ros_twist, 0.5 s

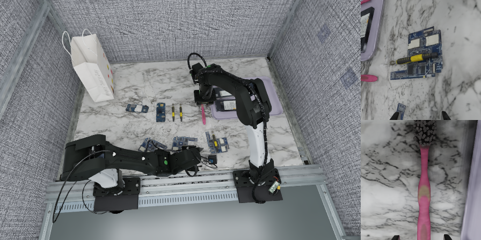R 373 -112 56, 2 1 -100, -1 -100 -1, 35. L 103 -69 98, 45 -64 -63, -85 -7 -53, 33. Camera -169 23 902, 48 -1 -88, -6 -100 -2

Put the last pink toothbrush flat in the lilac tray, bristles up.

right_twist: {linear: {x: -0.019, y: -0.009, z: -0.044}, angular: {x: -0.04, y: 0.07, z: 0.00}}
right_gripper: {position: 0.036}
left_twist: {linear: {x: 0.000, y: 0.000, z: 0.000}, angular: {x: 0.00, y: 0.00, z: 0.00}}
left_gripper: {position: 0.034}
